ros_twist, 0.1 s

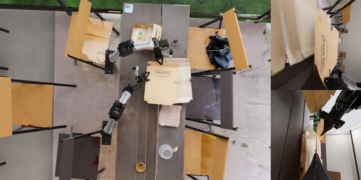R 337 216 102, 78 61 -15, 19 0 98, 1. L 440 301 113, 33 -72 -61, -2 -65 76, 2. Camera 228 8 1987, 0 3 -100, 100 4 0

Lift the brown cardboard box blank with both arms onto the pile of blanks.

right_twist: {linear: {x: 0.199, y: 0.122, z: -0.004}, angular: {x: 0.01, y: -0.01, z: 0.08}}
right_gripper: {position: 0.000}
left_twist: {linear: {x: 0.191, y: 0.132, z: 0.001}, angular: {x: 0.00, y: 0.01, z: 0.10}}
left_gripper: {position: 0.000}
